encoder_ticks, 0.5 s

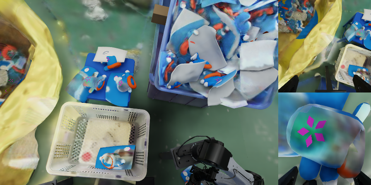R joints -134 208 100 11 17 3, -178 -446 88, -14 29 -95, -67 67 30, 94. L joints 14 77 97 -84 6 10, 274 380 877, 44 0 -90, 3 -100 1, 95. Camera 53 -8 1300, 34 -19 -92, -24 -96 11
529,4415,3186,2175,2246,2086,94,2203,2928,3150,1093,2116,2167,95

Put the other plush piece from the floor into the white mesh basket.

528,4427,3208,2182,2246,2086,94,2203,2928,3150,1093,2116,2166,95
